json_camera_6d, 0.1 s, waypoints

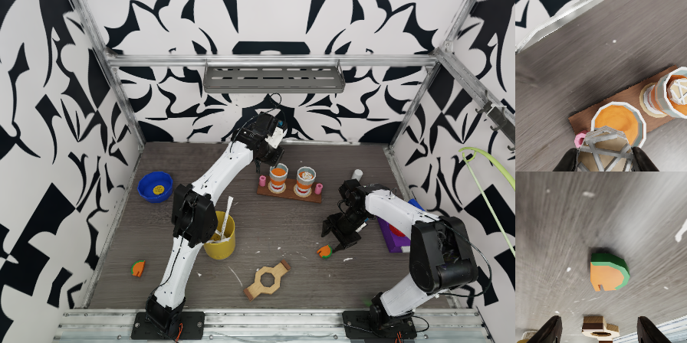R 238 232 879, -36 70 62, 45 71 -54, 56. L 57 -50 946, 34 14 93, 81 45 -37, 39. Camera 883, 1 -64 -77
{"right": {"position": [0.238, 0.232, 0.879], "rotation": [0.815, -0.087, 0.573, 0.452, 0.713, -0.536], "gripper": 0.056}, "left": {"position": [0.057, -0.050, 0.946], "rotation": [0.473, -0.880, -0.044, 0.812, 0.455, -0.366], "gripper": 0.039}}

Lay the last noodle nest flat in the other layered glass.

{"right": {"position": [0.238, 0.237, 0.874], "rotation": [0.817, -0.067, 0.572, 0.452, 0.690, -0.565], "gripper": 0.055}, "left": {"position": [0.080, -0.029, 0.971], "rotation": [0.454, -0.891, -0.023, 0.828, 0.431, -0.358], "gripper": 0.038}}
